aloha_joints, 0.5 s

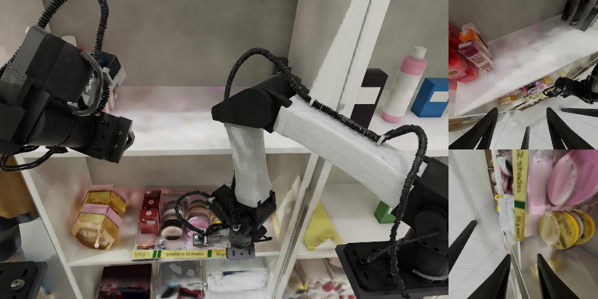R joints 43 171 65 33 16 -49, 280 -110 60, 39 -1 -92, 92 0 39, 40. L joints -49 57 18 -2 -24 -10, 232 144 460, 76 -26 -60, -41 -90 -12, 73. Camera -230 13 769, 79 -11 -60, -10 -99 5
[-0.860, 0.998, 0.320, -0.040, -0.415, -0.183, 0.77, 0.759, 2.979, 1.136, 0.567, 0.280, -0.854, 0.42]

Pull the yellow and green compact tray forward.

[-0.840, 1.228, 0.244, 0.182, -0.361, -0.076, 0.71, 0.768, 3.045, 1.295, 0.410, 0.250, -0.790, 0.37]
